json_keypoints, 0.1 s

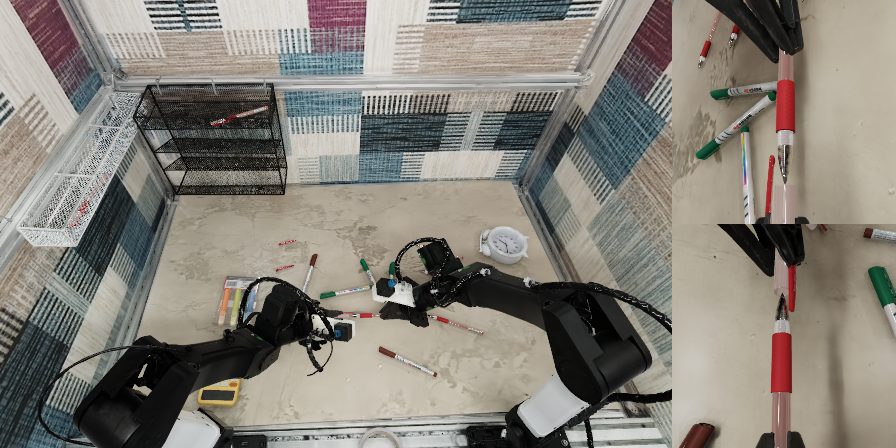R 263 -61 78, -1 74 -67, 100 0 -1, 8. L 258 54 80, 42 -74 -53, -77 1 -64, 12. Camera -113 56 880, 63 -1 -78, -3 -100 -1
{"right": {"points": [263.5, -149.9, 158.4, 248.7, -61.0, 78.0, 276.4, -61.0, 77.6]}, "left": {"points": [207.9, 143.0, 143.6, 245.9, 54.7, 70.0, 270.8, 54.2, 90.6]}}

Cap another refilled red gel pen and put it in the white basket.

{"right": {"points": [266.7, -141.9, 156.4, 255.0, -52.3, 76.8, 275.0, -52.1, 76.5]}, "left": {"points": [207.4, 142.7, 142.9, 250.1, 54.2, 73.3, 265.5, 53.9, 86.1]}}
